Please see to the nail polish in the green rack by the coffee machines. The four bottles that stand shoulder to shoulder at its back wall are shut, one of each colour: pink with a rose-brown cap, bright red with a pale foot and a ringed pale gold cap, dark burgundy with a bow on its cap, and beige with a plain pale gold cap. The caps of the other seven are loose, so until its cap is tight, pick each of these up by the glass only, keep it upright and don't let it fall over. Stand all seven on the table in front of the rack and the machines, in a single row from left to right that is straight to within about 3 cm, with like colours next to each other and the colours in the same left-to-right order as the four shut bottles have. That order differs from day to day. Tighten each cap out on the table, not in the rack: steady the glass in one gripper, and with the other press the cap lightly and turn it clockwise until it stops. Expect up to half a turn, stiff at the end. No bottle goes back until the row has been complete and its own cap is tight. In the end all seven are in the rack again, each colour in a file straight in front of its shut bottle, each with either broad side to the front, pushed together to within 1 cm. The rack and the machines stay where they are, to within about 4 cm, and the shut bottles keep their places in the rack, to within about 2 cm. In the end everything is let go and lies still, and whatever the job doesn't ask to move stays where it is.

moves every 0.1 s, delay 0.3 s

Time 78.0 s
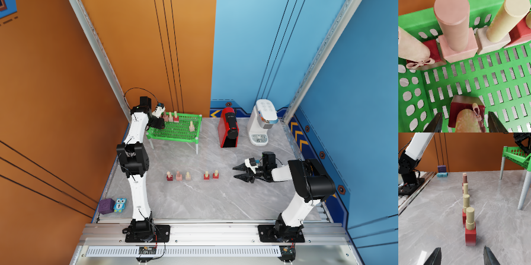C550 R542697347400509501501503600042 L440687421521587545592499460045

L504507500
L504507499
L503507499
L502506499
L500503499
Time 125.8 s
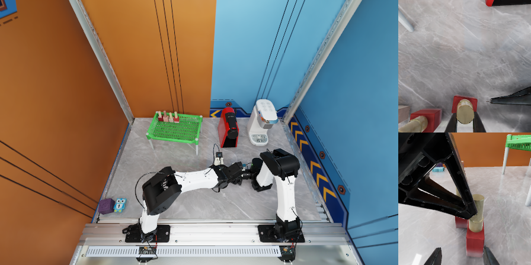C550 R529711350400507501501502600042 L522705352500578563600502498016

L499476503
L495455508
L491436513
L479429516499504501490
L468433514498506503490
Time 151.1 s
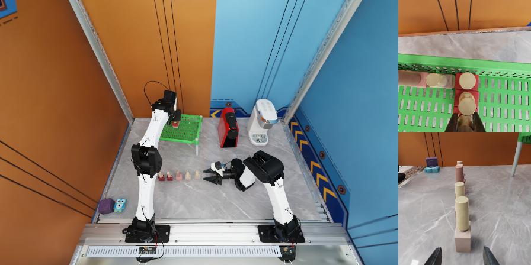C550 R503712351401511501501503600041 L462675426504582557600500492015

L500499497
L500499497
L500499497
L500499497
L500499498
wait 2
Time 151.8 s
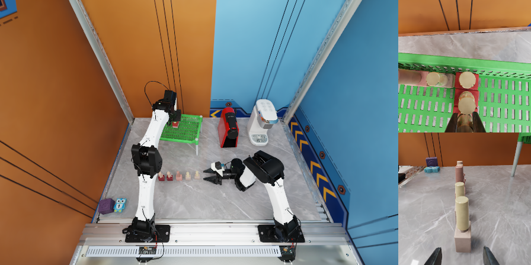C550 R503712351401511501501503600041 L462675426503582557600501493015

hold
R494502499 L500501500
R488504499 L500502500
R484505499 L500502500500500499514
R483504499 L500502501500500499509
R486503501 L500492495500500499507
R487503501 L500480490
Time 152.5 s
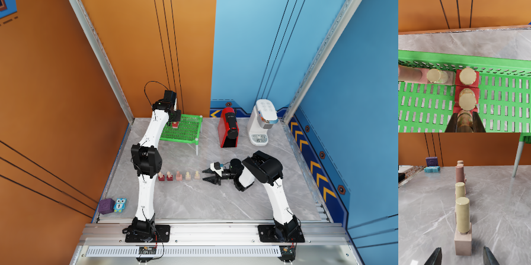C550 R501712351401511501501502600041 L461675425503583556600501493015

R492502501 L505472475500495497500
R496502501 L510465463500490495500
L520477450495479492500
L528493444491470490500
L530511441487463488500
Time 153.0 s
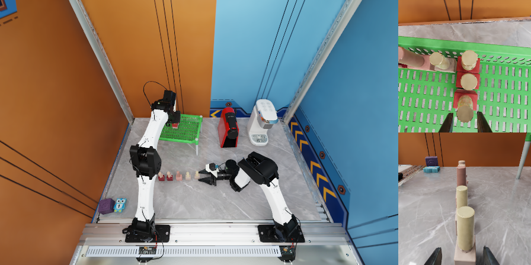C550 R495713350401511500500501600041 L461673419502585552600501495024

L528522438484459488500
L525522438484456488500
L524517438485454488500
R500501500499500499486 L524516438485453487500
R500501500499500499486 L525519437485453487500
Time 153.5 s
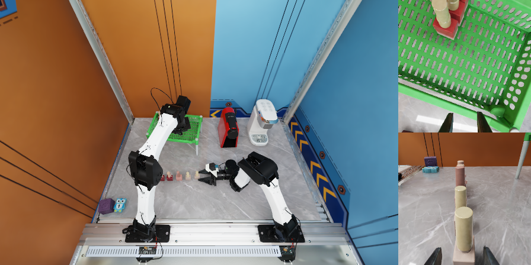C550 R495713350401511501501501600041 L474670397498591541597492523024

R500501500499500499465 L525528438484454487500
R500499500500500500472 L528536440484455487500
R500499499500500500480 L527545447485458487500
R500499499500500500480 L528550454487459487500
R500499499500500500480 L526544468491466488500
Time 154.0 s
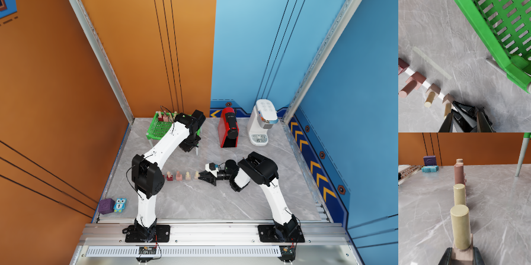C550 R495714350401512501501503600021 L486679369494598517569492572024

L525536480494471489500
L521519494498481491500
L515508501500488493500
L510501504501493495500
L506501502501496496500
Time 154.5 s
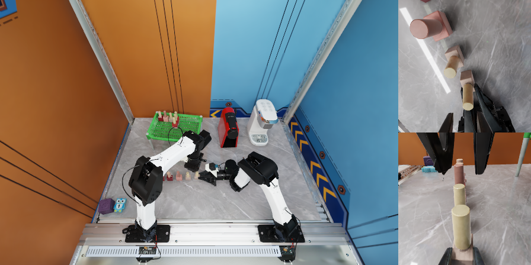C550 R495714350401512501501503600020 L492696351499600499536502593024

L504501501500497497500
L503501500
L502501500
L501502500
hold
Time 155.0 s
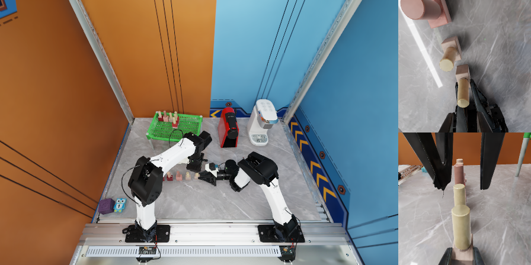C550 R495714350401512501501503600020 L495698352504600500527499596024

hold
hold
hold
L500505499500501501508
L501509498500502501508
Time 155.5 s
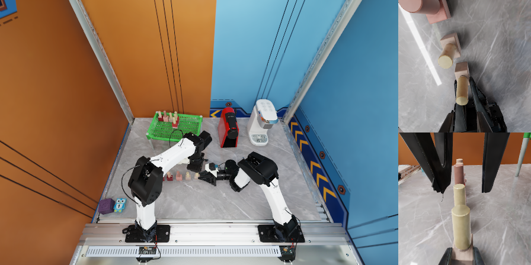C550 R495714350401512501501503600020 L495698352505600500526499597024

L501515499
L501518500
L502518501
L503517502
L503512503
L503508503
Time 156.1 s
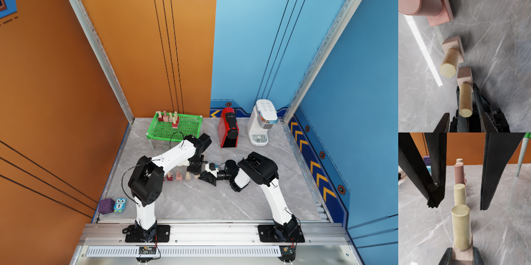C550 R495714350401512501501503600020 L495702350505600499526500597031

L502506502
L501506501
L501506500
L500506499499501501494
L500506499499501501494
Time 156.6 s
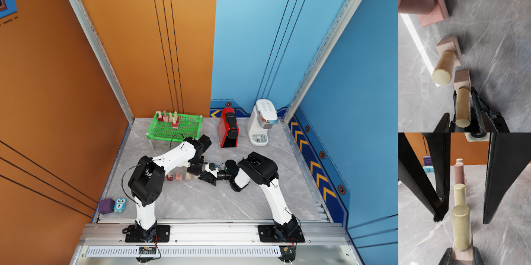C550 R495714350401512501501503600020 L495704351506600501526498596031

L500504499
L500502500
hold
hold
L500499501500500500475
